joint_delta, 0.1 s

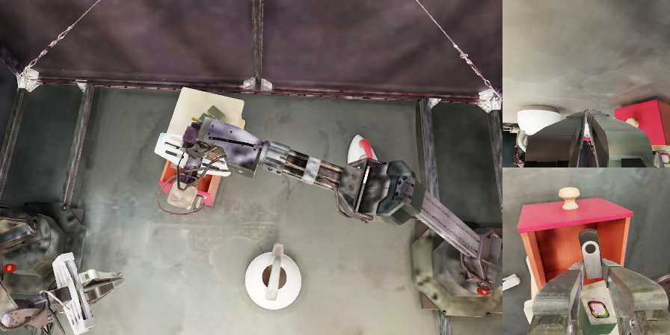R joints -16 48 -52 2 76 -96, 171 136 122, 6 30 -95, 18 94 30, 18. L joints -65 -18 66 55 62 51, -69 260 80, 35 -62 -71, 87 49 0, 0. Camera -161 -22 1037, 34 2 -94, 5 -100 0

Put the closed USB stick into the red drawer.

R497537505499465503487
